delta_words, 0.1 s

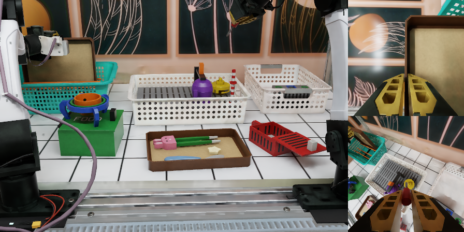R 178 131 1058, -49 72 49, 80 16 58, 14. L -368 200 1151, 44 1 90, 0 100 -1, 3. Camera 403, 0 37 93, 100 0 0

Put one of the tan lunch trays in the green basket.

R right 0 tipaway 0 close 14 L down 12 tipaway 0 close 3
